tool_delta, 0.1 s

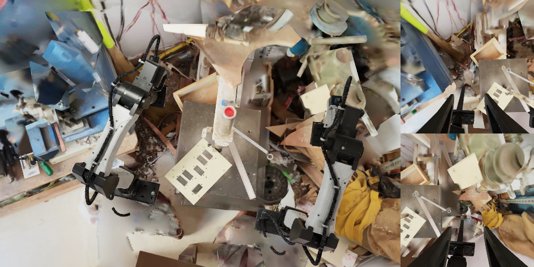R 371 1126 324, 10 89 44, 99 -6 -12, 53. L -154 1145 457, 6 90 42, 98 2 -17, 52. Camera 1419, -1 96 27, 100 1 0

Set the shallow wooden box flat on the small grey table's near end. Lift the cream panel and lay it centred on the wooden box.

R489477495492504486497 L501497545502492485496
